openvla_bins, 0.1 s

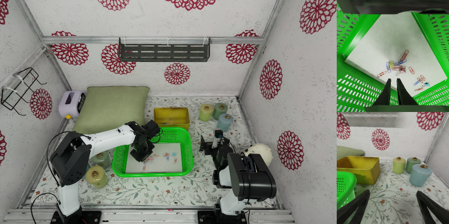R 217 127 887, -8 -62 78, 100 -6 5, 93. L -115 228 872, 5 62 78, 67 -60 43, 15. Camera 861, 1 -67 -75

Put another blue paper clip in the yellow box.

128 128 128 128 128 128 255 128 128 128 128 128 128 37
